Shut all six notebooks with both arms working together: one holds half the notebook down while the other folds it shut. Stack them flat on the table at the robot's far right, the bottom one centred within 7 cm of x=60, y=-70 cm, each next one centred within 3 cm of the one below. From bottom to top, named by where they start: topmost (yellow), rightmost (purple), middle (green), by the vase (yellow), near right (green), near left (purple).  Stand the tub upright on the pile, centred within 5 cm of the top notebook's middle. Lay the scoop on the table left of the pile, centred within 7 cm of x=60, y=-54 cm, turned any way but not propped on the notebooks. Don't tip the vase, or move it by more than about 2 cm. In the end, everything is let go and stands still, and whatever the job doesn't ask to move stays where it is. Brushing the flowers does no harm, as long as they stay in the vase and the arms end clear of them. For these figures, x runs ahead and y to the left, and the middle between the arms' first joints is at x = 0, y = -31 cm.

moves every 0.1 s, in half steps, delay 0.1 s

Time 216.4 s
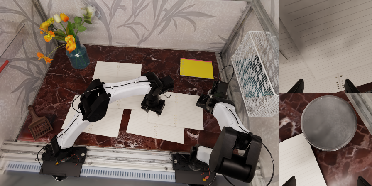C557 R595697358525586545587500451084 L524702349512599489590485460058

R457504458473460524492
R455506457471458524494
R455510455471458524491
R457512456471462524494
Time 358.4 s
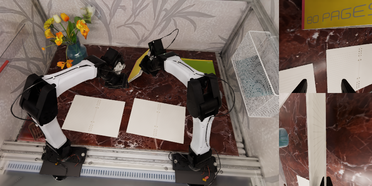C557 R507682407455577545574560471002 L485684375541590516590463479049

R572452562531544508500 L513556413480520529507
R572456558529542508500 L511554417480520529500
R576456560529544508500 L511548419480520529500
R578456560530544506500 L513542421482518529500
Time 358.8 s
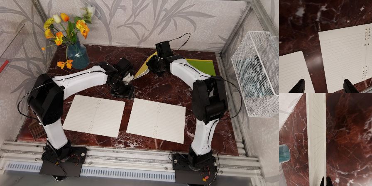C557 R518681410463575555567562460002 L491691363531595504591472469056

R576456558528544506500 L514538425482516527500
R580454557530544506500 L512548425484516527506
R583452557530546506500 L506558430484514527506
R579454553528544504500 L500558440485512525500
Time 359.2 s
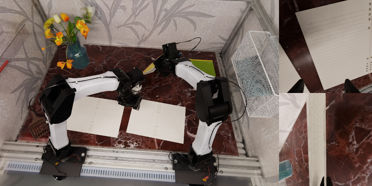C557 R529682413473573563558564450002 L498697352521598495589479460060

R585452555528546504500 L492540458487506519500
R593454555530550504500 L485518479493500512500
R581456549528544502500 L483502491494498508500
R589456549528546502500 L484500493496498508500
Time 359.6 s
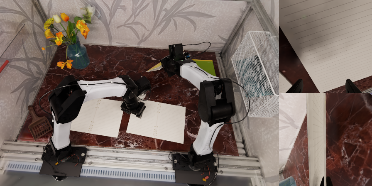C557 R540682416485571569547566442002 L500703346515598491588483456061

R591452551530548502500 L482500495496498508500
R581454545528542502500 L479504491494498508500
R591456547528546500500 L479504491494498508500
R597458546528550500500 L486504493496498506500
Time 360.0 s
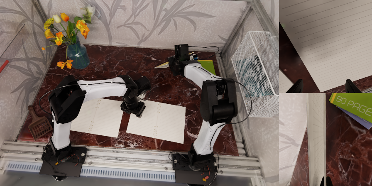C557 R551682418497569573535569436002 L499703346514599490589483456061

R585460543526544500500 L490504497
R593464543526546500500 L494502498
R599470544524550499500 L496502498
R587472543524544499500
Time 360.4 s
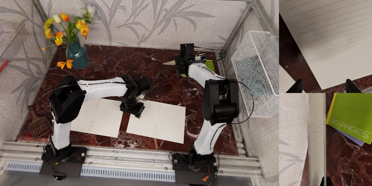C557 R563681420509566574523571434002 L498703345512599489589485457061

R593476547522546499500
R589478551522546499500
R587476551522544497500
R569476542520536495500
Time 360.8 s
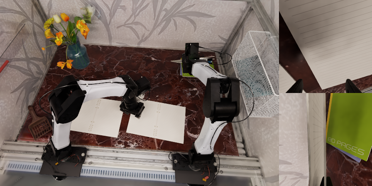C557 R574681423521565573510573432002 L498703345512599489589485457061

R554486539516528495500
R546494539512524495500
R544502539510522493500
R544506533508522494500
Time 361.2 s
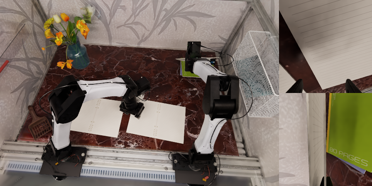C557 R579682425528564571503574432002 L498703345511599489589485457061

R542504530506520494500
R538500530508518494500
R538496530508518494500
R538498528508518492500
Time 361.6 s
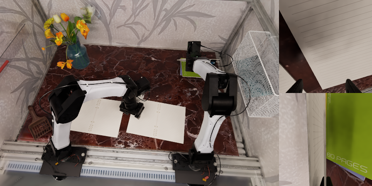C557 R581685426530566568500572430002 L498703345511599489589485457061

R538500528508518492500
R536496526508516492500
R531492524510514491500
R529488524510514491500
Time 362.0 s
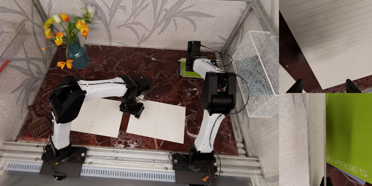C557 R583687427532568567498571429002 L498703345511599489589485457061

R529488524512514491500
R527488524512512491500
R527488524512512491500
R523488523512510493500
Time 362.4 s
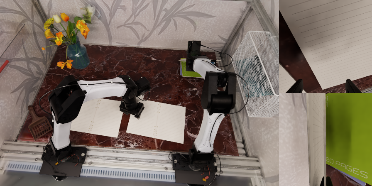C557 R584687427533567566498571429002 L498703345511599489589485457061

R517484517510508495500
R511484511508504496500
R502488508
R500498502
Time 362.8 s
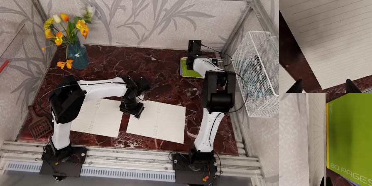C557 R586685430538563567497574432002 L498703345511599489589485457061

hold
R496504498
R496506498
R498506498
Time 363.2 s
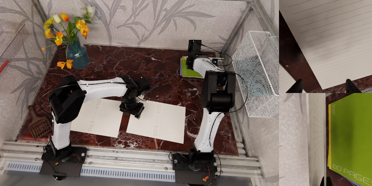C557 R587685430539562568497574433002 L498703345511599489589485457061

R498506498
R496504498
R498504498
R498504498
R498504498
R496516496
R496526494
R498530494
R498534494
R499532488
R499530482
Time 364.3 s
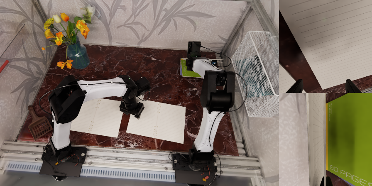C557 R587688430539563567497574432002 L498703345511599489589485457061

R498540472
R496556458
R497572448494500500500
R497586442488500501500
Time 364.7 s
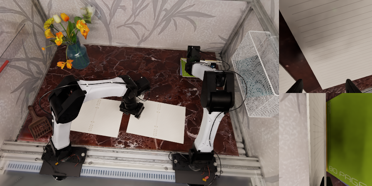C557 R587690429539558572497578438002 L498703345511599489589485457061

R497592444482500501500
R497600442478500501500
R497602444474498502500
R497602444470498502500
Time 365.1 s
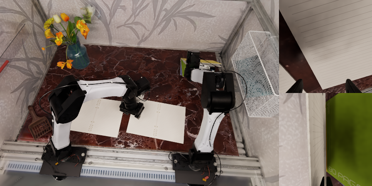C557 R587692428539552576496583444002 L498703345511599489589485457061

R497594442464498500526
R494588440460498500526
R494572438462498502516
R495536444470500502500
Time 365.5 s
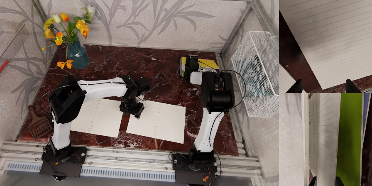C557 R587701423539560570497577436027 L498703345511599489589485457061

R495512448468500502500
R495494450464500504500
R494468462468500504500
R494450474476500503500
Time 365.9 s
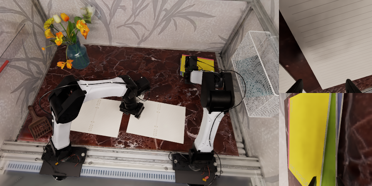C557 R587705418539570560497566425028 L498703345511599489589485457061

R494454474482500503500
R494468470482500503500
R494478470482500503500
R494476474486500503500
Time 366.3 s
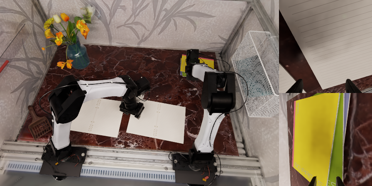C557 R587699418539574556497561421028 L498703345511599489589485457061

R495472478488500505500
R495470478490500505500
R495470480490500505500
R495476482494500504500
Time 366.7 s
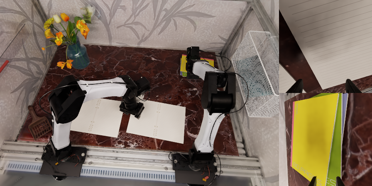C557 R587697417539576552497557418028 L498703345511599489589485457061

R495480482
R495484482
R493484484
R495484484
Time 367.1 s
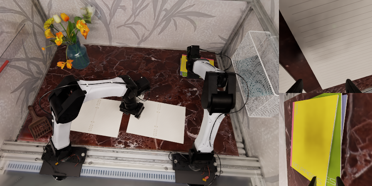C557 R587696417539577551497556417028 L498703345511599489589485457061

R495484488
R495492490
R498502492
R498510494
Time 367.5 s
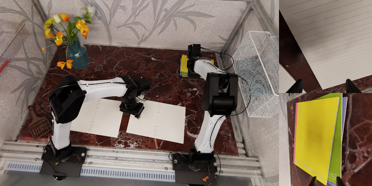C557 R586693415538577551497556418028 L498703345511599489589485457061

R500510496
R500508498
R500508498
R500508498
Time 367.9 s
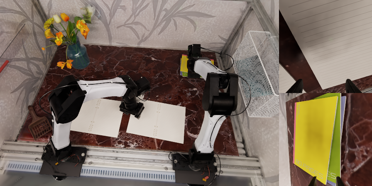C557 R586693415537578551496556417028 L498703345511599489589485457061

R500508498
R500506498
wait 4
R493486482494488498500 L501500510
R484472463490476499500 L499502518500502500500
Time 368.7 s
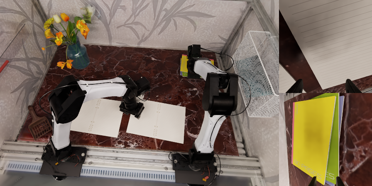C557 R586694415537578550496555417028 L498703345511599489589485457061

R474474439484462499506 L501500518
R470476428484454499506 L505500514
R469490424482448497506 L508502508
R467506422480444497500 L508504504
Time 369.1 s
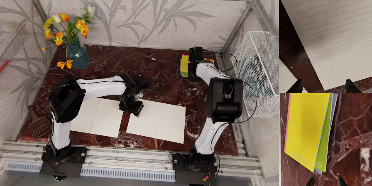C557 R582691405529582550509550414034 L497703347512599489590485459061

R465510424478442497505 L506504504
R465508424478442499500 L504504502
R468504426480442499505 L502508498
R467506424480442499500 L498506498
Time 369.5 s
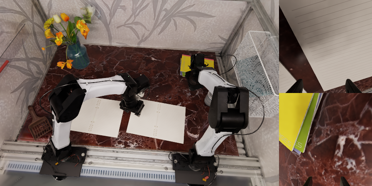C557 R577694393517587546531540414040 L498702348512599490589485457061

R467510420480442499505 L500504498
R467512420480442499500
R467512418480442499505
R467510418478442499500
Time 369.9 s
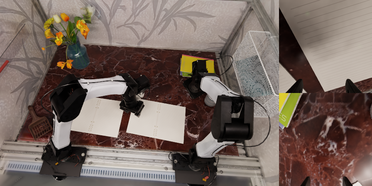C557 R572696381506591540553531421046 L498703347511599489589485457061

R467510416478442499505
R467510416478442499500
R465512412478442499506
R465512412478442501500
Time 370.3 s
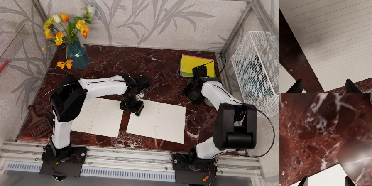C557 R568698368498595531572523434052 L498703348511599489589485457061

R463514410478440501505
R461514410476440501500
R463512414478444501505
R467510424480450501500
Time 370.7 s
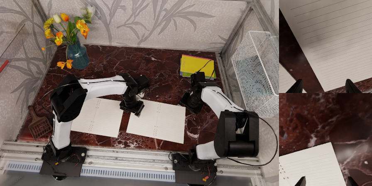C557 R564700356492598520587517453059 L498703348511599489589485457061

R474508433482458503500
R481504453486470503500
R484506461488476503500
R484508465490478503500
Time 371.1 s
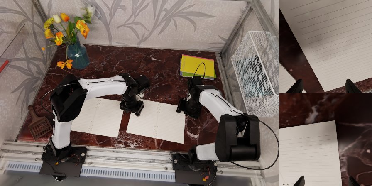C557 R561702348490599511594513469061 L498703348511599489589485457061

R484508465492480504500
R486508469492482504500
R486506473492484504500
R486506475492484504500
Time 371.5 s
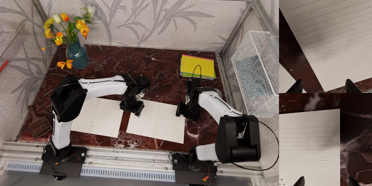C557 R560704344489599507596512475061 L498703348511599489589485457061

R486506475492484502500
R488506475492486502500
R489504479494490502500
R493500482494492504500
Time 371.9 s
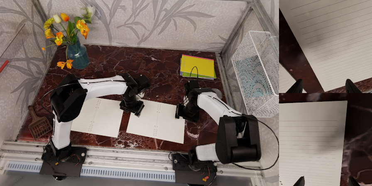C557 R558705342489599504597512480061 L498703348511599489589485457061

R493498486496494504500
R493496490496496504500
R493496490496496504500
R493498490496496504500
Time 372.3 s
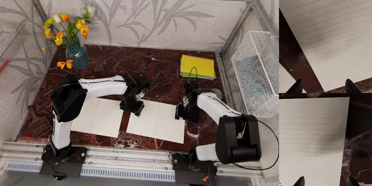C557 R558705341489599504598512482061 L498703348511599489589485457061

R495498490
R496498494
R498498496
hold
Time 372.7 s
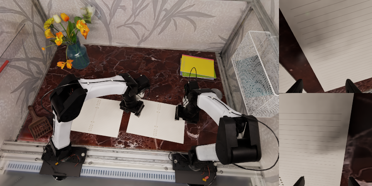C557 R558705340487599502598513483061 L498703348511599489589485457061

hold
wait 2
R502506500 L498506498
R504514496 L496514496
R506520494 L494520494
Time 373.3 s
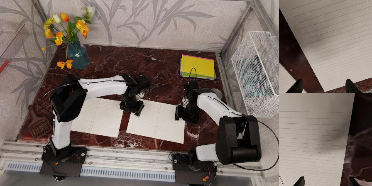C557 R557705340487599501598513483061 L498703348511599489589485457061

R506522494 L491528490
R502524502 L489534491
R502526508 L494534494
R503520512 L496528496
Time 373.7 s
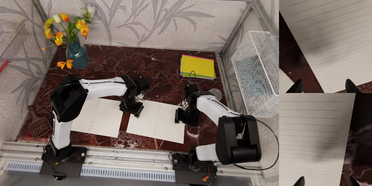C557 R558708337487599500598513484061 L497706347511599489589485457061

R501520512 L496526498
R501522510 L494526496
R500524508 L494526496
R500524506 L492528494
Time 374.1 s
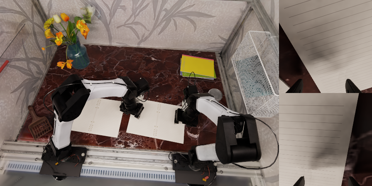C557 R558710338487599502598513484061 L497709347512599489589485457061

R500522508 L494528494
R502522506 L492526494
R502518506 L494520494
R502512504 L492516494
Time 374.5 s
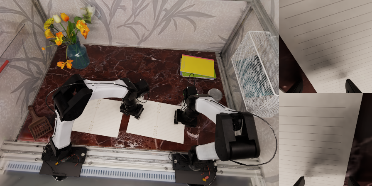C557 R558713338487599502598513484061 L498711347512599489589485457061

R502510504 L492512494
R500510504 L492512494
R500510504 L492512494
R500510504 L492512494
R502510504 L492512494
R502510504 L494512494
R502510504 L494512494
R502510504 L494512494
R502510504 L492512494
R502510504 L492512494
R500510504 L494512494
R494508506 L504510496
R488508509 L512508495500500506500
R487506511 L518508499500500506500
R485506511 L520506499502500506500
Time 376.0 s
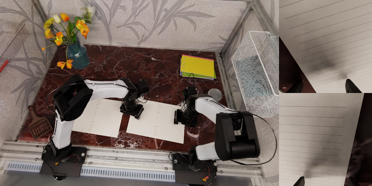C557 R557713338487599502598513484061 L498712347510599490589486457061

R483506513 L524504501
R481506513 L526502500502500496500
R479506513 L528500500500500492500
R481510513 L528500500499500490500
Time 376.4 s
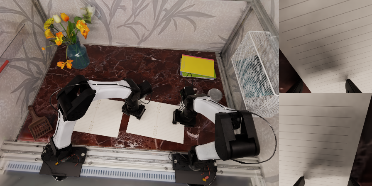C557 R556713338489599502598511485061 L499712347508599491589489456061

R479514513 L532500498499502490500
R481514513500502506500 L530500498499502490500
R481512511500502506500 L530500500499502490500
R481512511500502508500 L530500500499502490500
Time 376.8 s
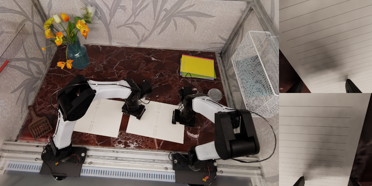C557 R556713338491600501598509484061 L499712347508599491589489457061

R481512511500502508500 L530500498499502488500
R481512511500502508500 L530500500499502488500
R481512511500502508500 L530500500499502488500
R481512511500500508500 L530500500499502490500
R481512511500500508500 L528500500499502490500
R481512511500500508500 L528498500501502488500
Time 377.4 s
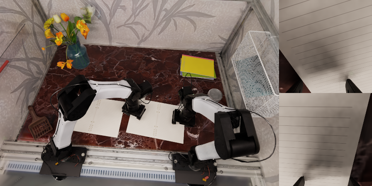C557 R556713339491600501598509483061 L499712347507599490590489457062

R481512511500500508500 L528500500501502488500
R481512511500500508500 L528500500501502488500
R481512509500500508500 L528500500501502488500
R481512511500500508500 L528498500501502488500
R481512511500500508500 L528500500501502488500
R481512509500500508500 L528500500501502488500
R477516509500500508500 L530492498501502486500
R470518508500500508500 L530486498501502486500
R473518510501502510500 L530478498501502486500
R473518510501502512500 L532470498501502486500
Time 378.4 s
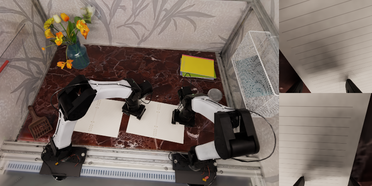C557 R556713338493600501598507484062 L499712347507599490590490457062

R473518510501502512500 L532460496501502486500
R473518510501502512500 L532452496501502486500
R473518510501500512500 L534448496501502486500
R472516508501500514500 L534448496501504486500
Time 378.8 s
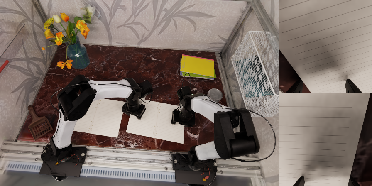C557 R556713339493600501598507483062 L499711347506599490590490457062

R472516508501500514500 L536446496501504484500
R473516510501500514500 L536446496501504484500
R472516508501500514500 L536450496503504484500
R472518508501500514500 L536450496503504482500
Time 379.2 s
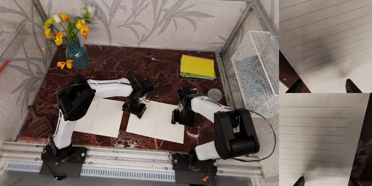C557 R556713339494600501598507483062 L499708347505599489590491457062

R472516508501500514500 L538450494503504482500
R472516508501500514500 L538450496503504482500
R472518508501500514500 L538452496503504482500
R472516508501500514500 L536456496503502482500
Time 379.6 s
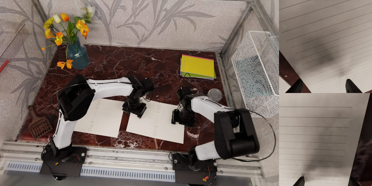C557 R556713339494600501598507483062 L500707347505599489590491457062

R472516508501500514500 L536460496503502482500
R472518508501500514500 L536460496503502482500
R472518508501500514500 L536462496503504482500
R472516508501500514500 L534466498503504482500
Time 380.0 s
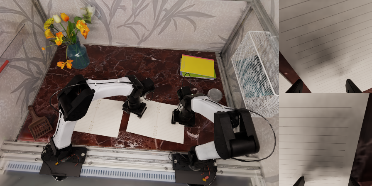C557 R556713339494600501598507483062 L500706347504599489590491457062

R472516508501500514500 L534472500503504482500
R472516508501500514500 L534474500503502482500
R472518508501500514500 L534474500503502482500
R472518508501500514500 L532476500503502482500
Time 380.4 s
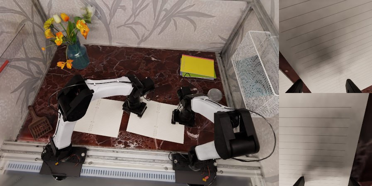C557 R556713339494600501598507483062 L500705347505599489590491457062

R472516508501500514500 L532480500503502484500
R473516510501500514500 L530484500501502484500
R472518508501500514500 L530486500501502484500
R472518508501500514500 L530486500501504484500
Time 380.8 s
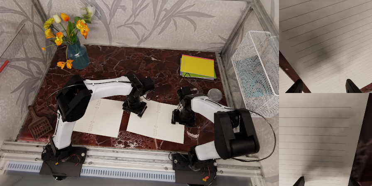C557 R556713339494600501598507483062 L500704347506599490590490457062

R472516508501500514500 L530486500501504484500
R472516508501500514500 L530486500501502484500
R472518508501500514500 L530486500501502484500
R472518508501500514500 L530486500501502484500
R472518508501500514500 L530486500501502484500
R472516508501500514500 L530486502501502484500
R472516508501500514500 L530486500501502484500
R472516508501500514500 L535484510513500481500
R472516508501500514500 L537482518525498477500
R472518508501500514500 L535484518530498472500
R472518508501500514500 L535488518534498472500
R472518508501500514500 L533494518532496472500
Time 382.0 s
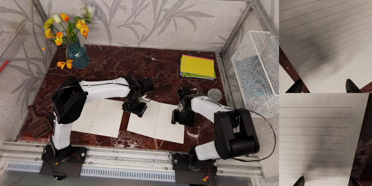C557 R556713339494600501598507483062 L501701346510599497590490457062

R472518508501500514500 L533498518533496474500
R472516508501500514500 L531498516531494474500
R472516508501500514500 L531496516531496474500
R472518508501500514500 L533494516531496474500
